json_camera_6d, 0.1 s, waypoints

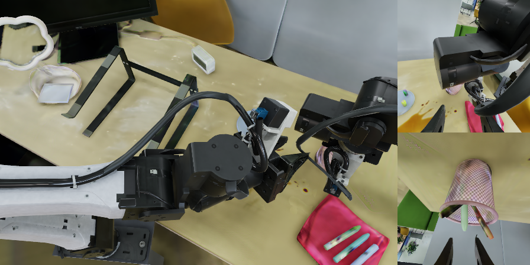R 330 20 606, 40 8 91, -85 -35 40, 24. L 154 28 463, 86 -28 43, 51 56 -66, 41. Camera 695, -4 -49 -87
{"right": {"position": [0.330, 0.020, 0.606], "rotation": [-0.352, 0.933, 0.072, -0.846, -0.350, 0.401], "gripper": 0.024}, "left": {"position": [0.154, 0.028, 0.463], "rotation": [0.057, -0.783, -0.620, 0.506, 0.557, -0.658], "gripper": 0.041}}

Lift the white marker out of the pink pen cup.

{"right": {"position": [0.336, 0.017, 0.619], "rotation": [-0.327, 0.941, 0.088, -0.838, -0.332, 0.432], "gripper": 0.025}, "left": {"position": [0.148, 0.034, 0.457], "rotation": [0.020, -0.788, -0.615, 0.506, 0.539, -0.674], "gripper": 0.042}}
